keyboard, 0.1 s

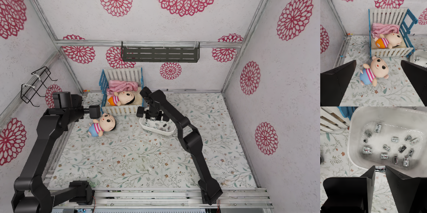R -48 757 518, -11 98 16, 99 13 -9, 15. L -372 594 471, 1 63 77, 100 -1 0, 86. Camera 881, 0 77 63, 100 0 0

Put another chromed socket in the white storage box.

R> d5 f28 w18 i1 e2 x15
